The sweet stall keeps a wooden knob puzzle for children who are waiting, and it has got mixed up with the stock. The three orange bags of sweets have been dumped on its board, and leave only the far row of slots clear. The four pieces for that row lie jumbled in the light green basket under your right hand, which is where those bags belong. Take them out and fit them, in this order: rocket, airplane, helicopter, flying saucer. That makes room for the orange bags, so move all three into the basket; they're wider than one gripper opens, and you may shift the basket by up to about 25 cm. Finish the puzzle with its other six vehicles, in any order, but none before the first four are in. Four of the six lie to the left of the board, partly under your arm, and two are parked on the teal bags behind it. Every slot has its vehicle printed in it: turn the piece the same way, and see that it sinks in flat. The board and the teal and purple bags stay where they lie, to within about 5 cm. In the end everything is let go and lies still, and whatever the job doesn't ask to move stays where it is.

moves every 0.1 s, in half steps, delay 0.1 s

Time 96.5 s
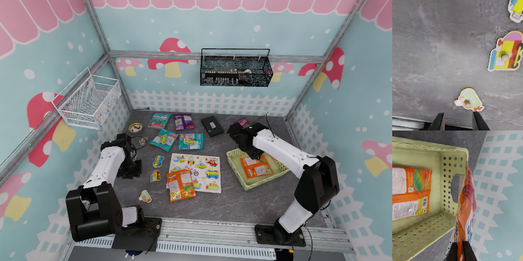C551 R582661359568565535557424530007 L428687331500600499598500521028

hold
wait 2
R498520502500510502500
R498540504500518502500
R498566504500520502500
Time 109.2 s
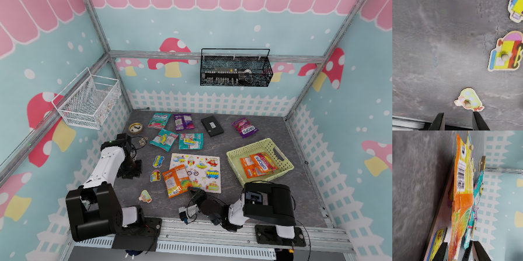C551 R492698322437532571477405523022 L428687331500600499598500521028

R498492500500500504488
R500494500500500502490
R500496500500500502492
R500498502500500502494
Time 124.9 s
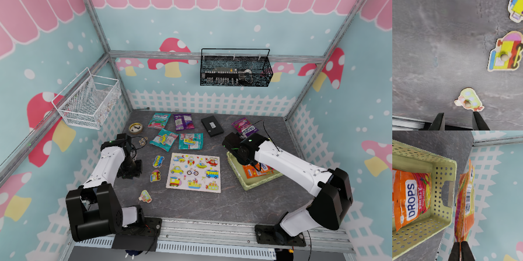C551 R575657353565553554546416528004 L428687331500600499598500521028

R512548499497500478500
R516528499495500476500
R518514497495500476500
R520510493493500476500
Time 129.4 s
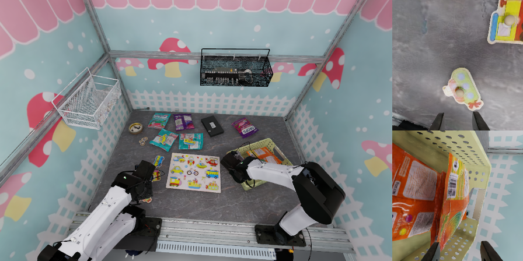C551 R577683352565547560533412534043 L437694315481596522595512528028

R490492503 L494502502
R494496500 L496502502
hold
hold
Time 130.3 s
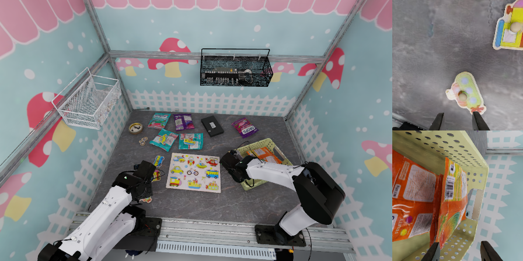C551 R576682353565547560534412533043 L436694316479595523594514530028

L504506492498524498500
L505520490496518496500
L505522490494510496500
L508510498498506496500
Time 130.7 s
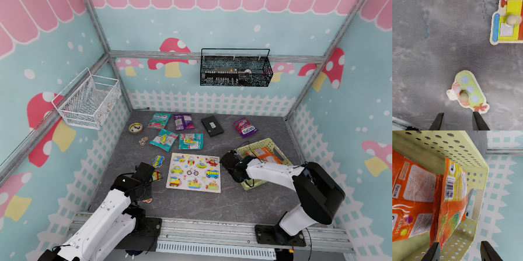C551 R576682353565547560534412533043 L436697314480595523596515522028

L508500504502504494500
L508498504502504494500
L508498502500504496500
L506498502
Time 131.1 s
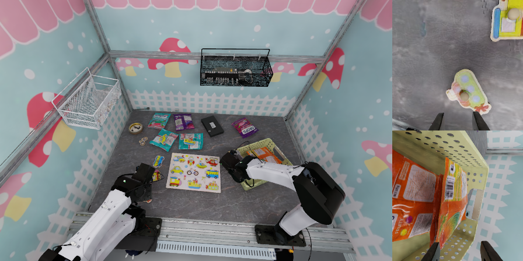C551 R576682353565547560534412533043 L436697315480595524597515521028

L506498502
L504498502
hold
hold
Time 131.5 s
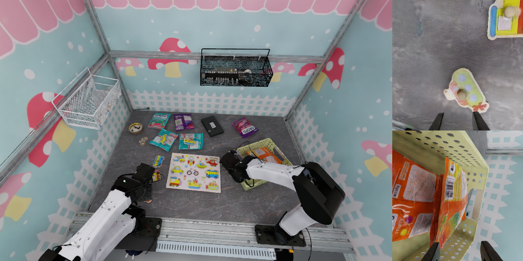C551 R576682353565547560534412533043 L437697315482595523597514519028

hold
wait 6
L500510504508498502500
L500510504508498502500
L498512502
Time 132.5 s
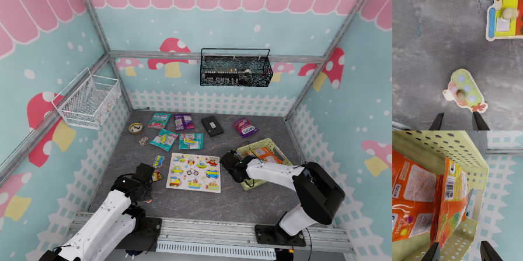C551 R576682353565547560534412533043 L437697315483595525597513520028

L494514496
L494512494
L492512492
L492512492
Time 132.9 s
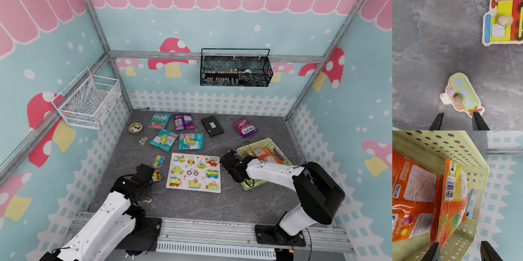C551 R576682353565547560534412533043 L437697316483595528597511520028

L494510494
L496506496
hold
hold
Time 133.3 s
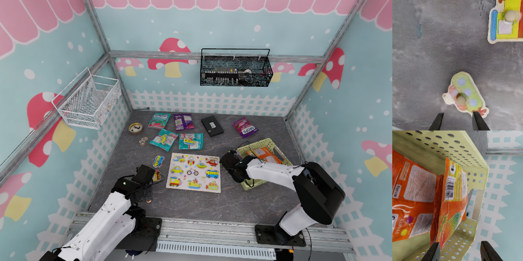C551 R576682353565547560534412533043 L436698315481595527597513521028

hold
hold
L500512500
L500512500
L500508500
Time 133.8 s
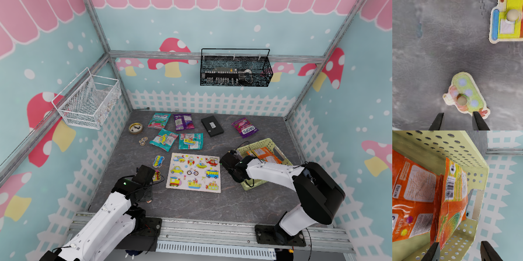C551 R576682353565547560534412533043 L436700315481595526597514521028

hold
L502498504
hold
hold
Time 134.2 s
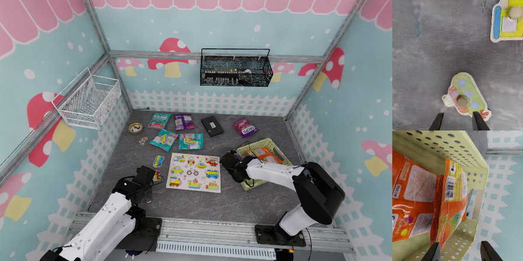C551 R576682353565547560534412533043 L436700315481594527597514521028

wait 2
L500466500
L500434502
L500460504498498502500
L498506500494498502500
L495534486490498505500
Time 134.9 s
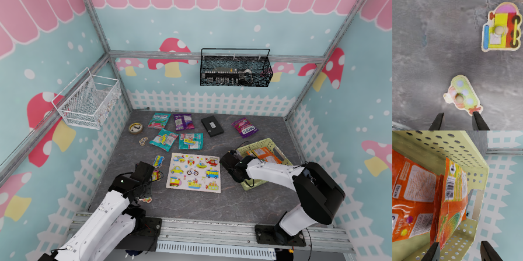C551 R576682353565547560534412533043 L437693317481594529597512522028

L495526490494498502500
L500506500
hold
hold
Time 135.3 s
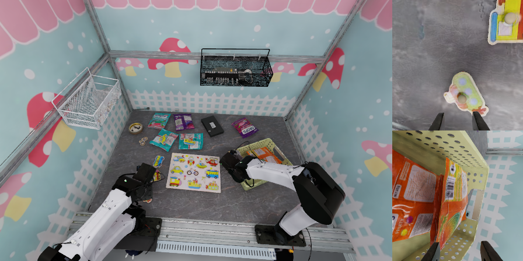C551 R576682353565547560534412533043 L437697316480595525597515521028

hold
hold
hold
hold
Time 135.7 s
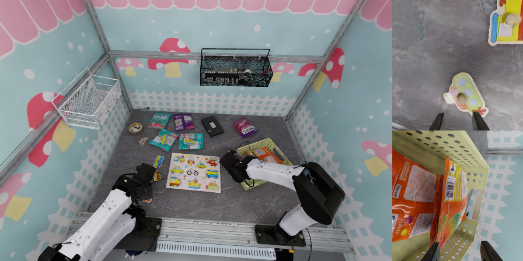C551 R576682353565547560534412533043 L436697316480595525596515522028

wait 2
L498512500504500500500
L498512500
L498510500
hold
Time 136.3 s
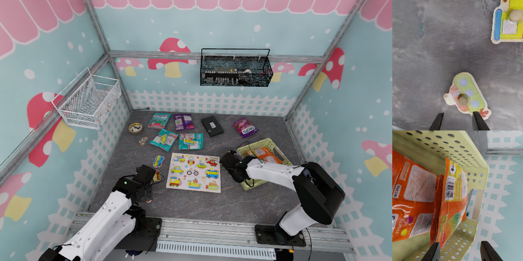C551 R576682353565547560534412533043 L436699315480594526596515522028

L502498504
hold
hold
hold
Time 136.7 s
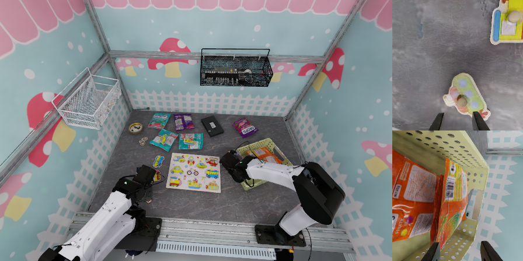C551 R576682353565547560534412533043 L436699315480594527596514522028

hold
R516490495499508518500 L500478502498500500500
R530480490496514538500 L500456502498502498500
R553466481494528564500 L500460500483512483500
R569454472489538583500 L502476496468524468500
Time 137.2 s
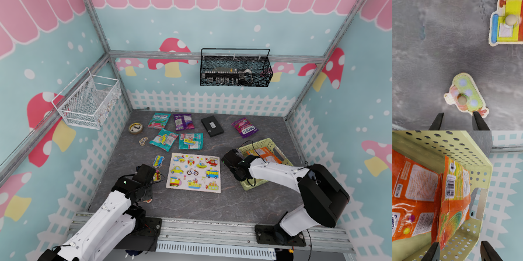C551 R578681352562554557544416532043 L436696316480594527596514523028

R564464466483542587500 L505512490466526468500
R552478461477542585500 L523532489474534473500
R540498458472540578500 L532524498491532480500
R532506456470538574500 L524514501497522486500
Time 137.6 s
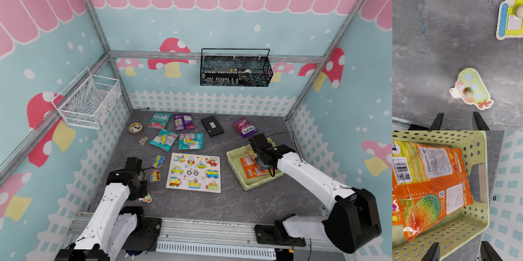C551 R593672349545581538583446516043 L435697315492599514599506516028

R524508459474536566500 L516504503499514490500
R518508463475536559500 L514502503500508492500
R512516467475534553500 L512502501500506492500
R512518469475532549500 L510502499498504492500
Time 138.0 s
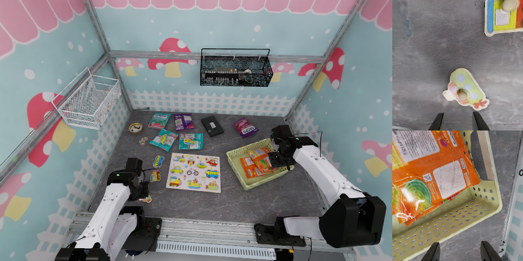C551 R601673345526594521596473501043 L436697315494599514599504512028

R512516471475532546500 L508502500498504494500
R515512473476534543500 L504502498
R511508475476532537500
R509508475478530535500
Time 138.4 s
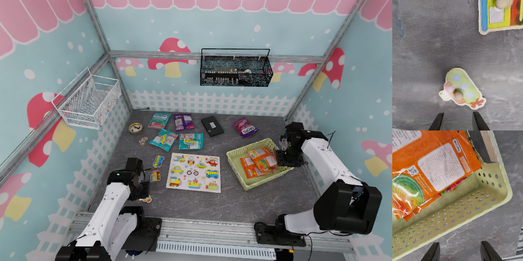C551 R606675343511599506598490486043 L437698315497599513600502510028

R499504480483520525500
R493500482489512517500
R489498485495506510500
R489496489496504508500
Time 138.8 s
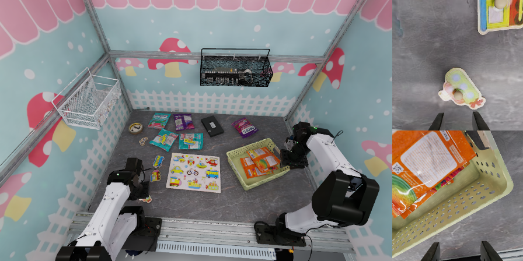C551 R607676342504600500598497479043 L437698315497599513600501510028

R492498492498504508500
R494498492498504506500
R496498494498504504500
R496498496
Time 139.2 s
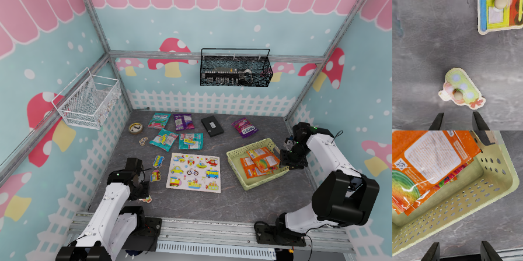C551 R606676341501600499598499478043 L437698315497599514599501510028

hold
hold
hold
hold
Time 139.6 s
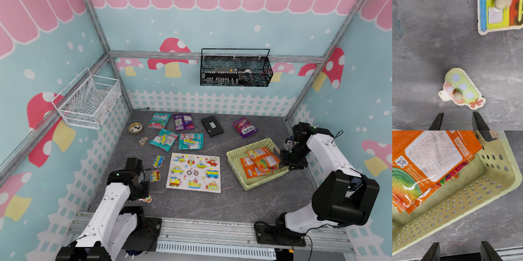C551 R606676341500600499597500477043 L437698315497599514599501510028

L500514498494498498500
L500526498488498499500
L500540498482498499500
L500544500482500499500
L500538506488500499500
L501530510492500498500
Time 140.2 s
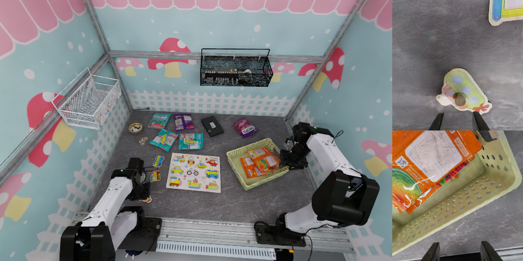C551 R606676341500600499597500477043 L436704314497600502599502511028

L501520510
L501514510
L500508506
L502506502
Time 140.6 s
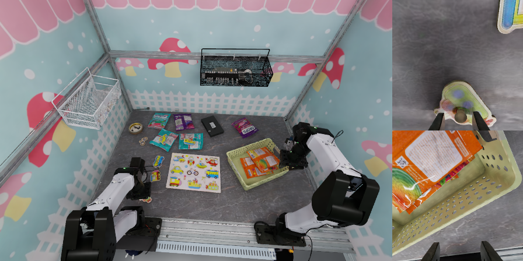C551 R606676341500600499597500477043 L436707315498600500599502511028

L502504500
L502504498
L502504496
L502504496
L502502496
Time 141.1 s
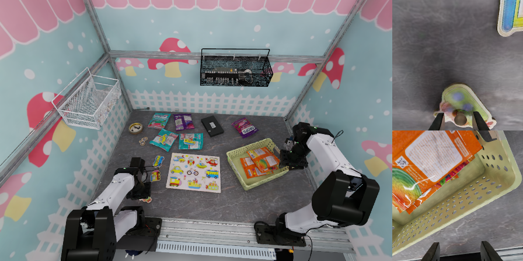C551 R606676341500600499597500477043 L436707315498600500599502511028

hold
hold
hold
L500504496494500500500
L502508492490500501500
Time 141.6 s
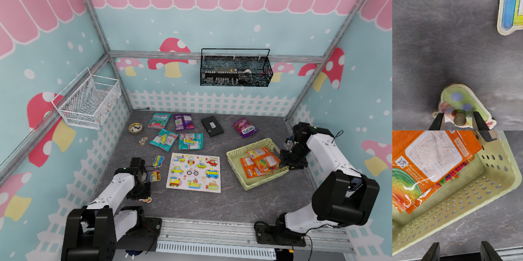C551 R606676341500600499597500477043 L436707315498600499599502511028

L502506492492500500500
L500502496
L500502496498500500495
L500502496498500500495
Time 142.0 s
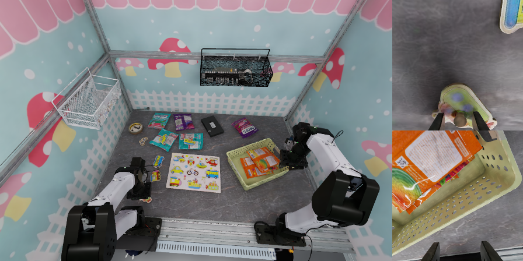C551 R606676341500600499597500477043 L437708315499600498599502511027

L500502496498500500492
L498502496496500502492
L498502496496500502492
L498502496498500502492
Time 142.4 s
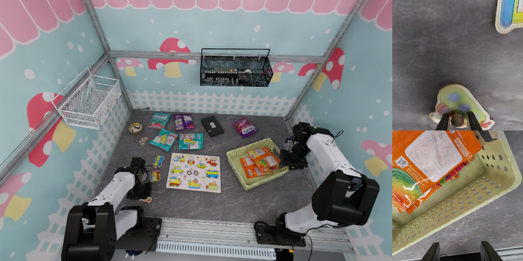C551 R606676341500600499597500477043 L437708315500600498599501511017

L496502496498498502493
L496502496498498502495
L498502496498500502495
L500502496498500502495
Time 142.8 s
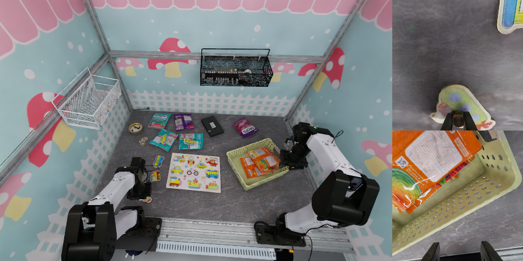C551 R606676341500600499597500477043 L437708315499600497599501511011

L498502496498500502495
L498478496498498502506
L498454496
L536444504498530500500
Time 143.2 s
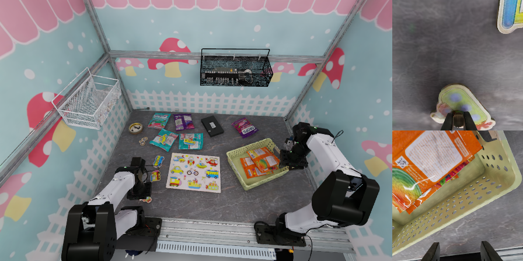C551 R606676341500600499597500477043 L437707314499600495599502511011

L575442518502560498500
L614458528504588494500
L628474529502596494500
L636484532504602492500
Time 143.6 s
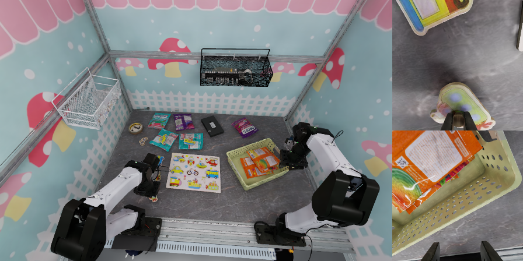C551 R606676341500600499597500477043 L448701316497600496597502475011

L643486542507606490500
L651482550511608485500
L655482553509612483500
L657484551509616483500
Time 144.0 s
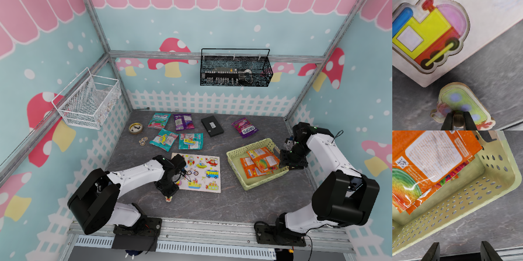C551 R606676341500600499597500477043 L469702319494600495568501426011

L657484547507620486500
L657484543507622488500
L657484541507624488500
L654484539507626490500
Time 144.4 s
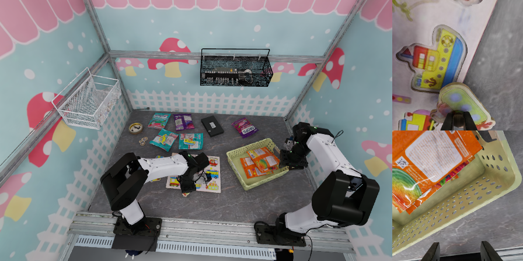C551 R606676341500600499597500477043 L492702325497600499515499401011

L650484538508628492500
L632490531506616496500
L612494524506606498500
L567506512502572500500
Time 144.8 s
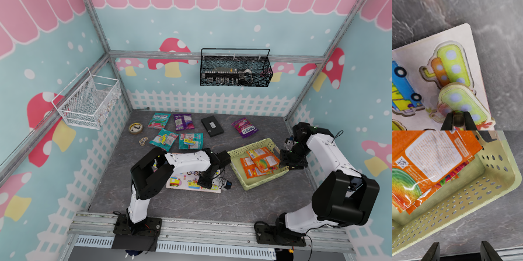C551 R606676341500600499597500477043 L518702332501600503452504412011

L532514504500546500500
L510508499500524500500
L510498501500514498500
L510496501500508496500
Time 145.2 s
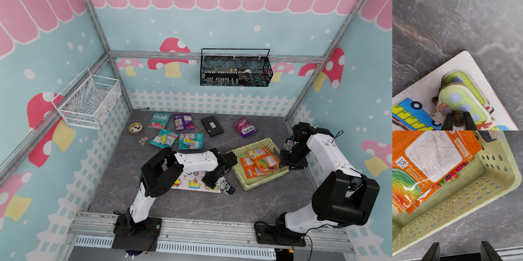C551 R606676341500600499597500477043 L521704333500600503438503422011

L510496499
L510496499
L510496499
L510496499
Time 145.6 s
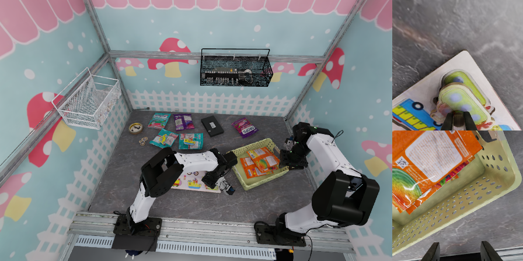C551 R606676341500600499597500477043 L521704333500600504436503423011

L508496500
L508496500
L508496500
L508496500
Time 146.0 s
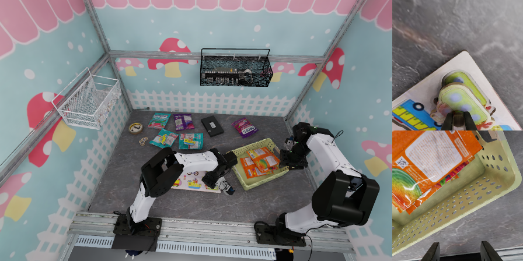C551 R606676341500600499597500477043 L521704333501600503436503424011

L506496500
L504498500
hold
hold
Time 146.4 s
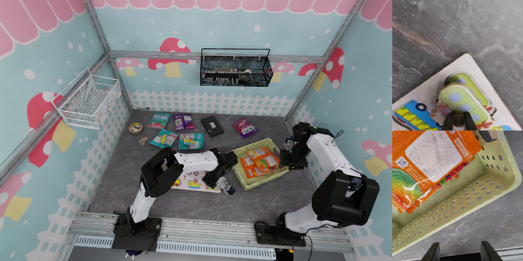C551 R606676341500600499597500477043 L522704333502600503436504424011

hold
L502500498500500502500
L504502496502498504500
L504504494
L500506494
L494504498
L492504502
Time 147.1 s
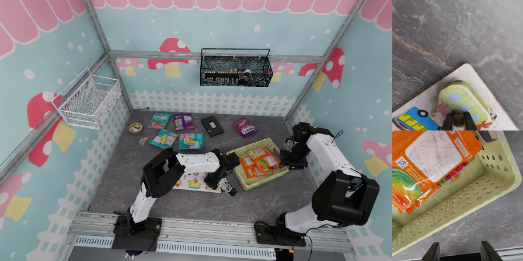C551 R606676341500600499597500477043 L523705331502600503435503424011

L492502502
L492502502
L492502502
L492502502
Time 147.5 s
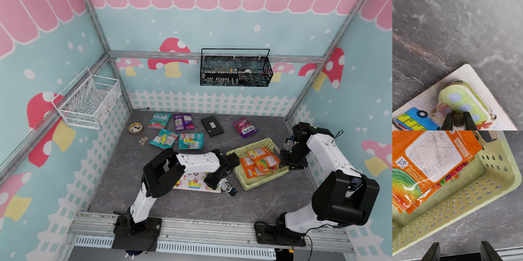C551 R606676341500600499597500477043 L523705331502600503435504424011

L494502502
L494502500
L494502500
L496502498
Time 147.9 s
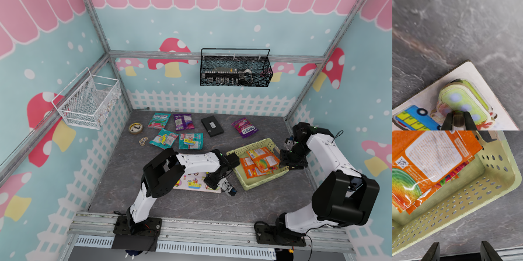C551 R606676341500600499597500477043 L523705332501600504436504423011

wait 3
L498506498498502502500
L496508498
L496514498496502504500
L496516496
L496514496496502504500
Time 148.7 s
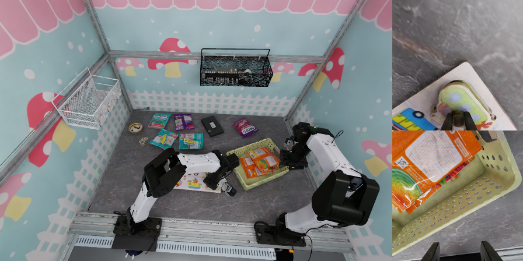C551 R606676341500600499597500477043 L522706332499600503436502423011

L498512498
L498506498
L498506498
L498506500
L498506500
L498506498
L498506498
L500506498
L500506498
L500506498
L500506498
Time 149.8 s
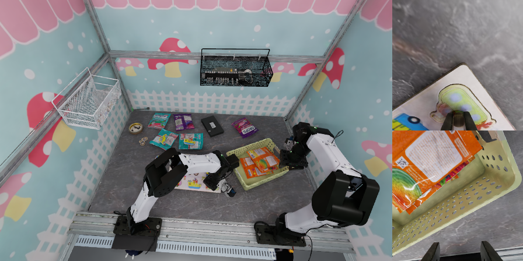C551 R606676341500600499597500477043 L522707331498600503436501423011

L500506498
L500504498
L500504498
L498504498498500502514
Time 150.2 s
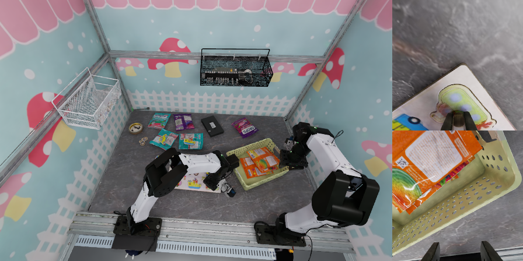C551 R606676341500600499597500477043 L522707331498600503435501424011

L500504498498500502514
L498504498498500502510
L494504496
L494504496
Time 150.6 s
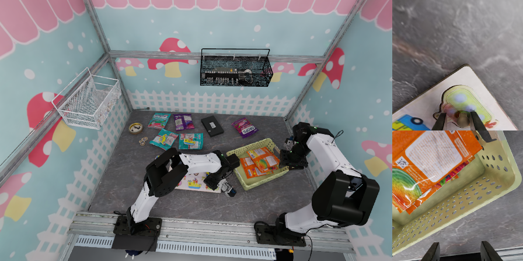C551 R606676341500600499597500477043 L522707332498600503435501424024

L494504494
L494480494
L494454496
L492422496498496502500
L496392500
L455400513508460492500
L407418521513426489500
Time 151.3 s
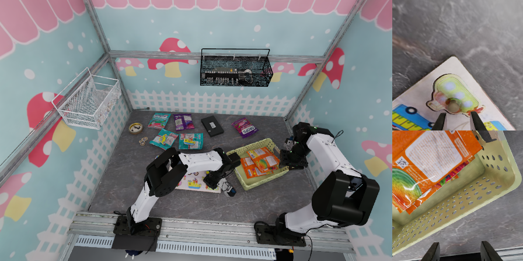C551 R606676341500600499597500477043 L520703330493600499436495423024

L361436526517394487500
L358448540521380483500
L368456547527374480500
L375462551529374480500
